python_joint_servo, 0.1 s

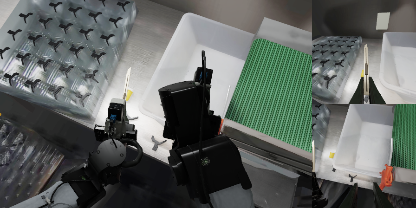R joints 40 98 99 -58 18 25, 364 3 255, 61 9 -79, 16 -99 0, 29. L joints -27 72 22 33 -42 -7, 347 180 167, 94 27 -21, 26 -96 -7, 10. Camera 151 0 781, 36 15 -92, 38 -93 0
right.servo_j([0.691, 1.707, 1.733, -1.007, 0.320, 0.436])
right.gripper.move(0.029)
left.servo_j([-0.472, 1.259, 0.387, 0.576, -0.735, -0.122])
left.gripper.move(0.010)

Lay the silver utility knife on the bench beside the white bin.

right.servo_j([0.731, 1.550, 1.558, -0.959, 0.407, 0.492])
right.gripper.move(0.030)
left.servo_j([-0.350, 1.272, 0.379, 0.619, -0.533, -0.069])
left.gripper.move(0.004)
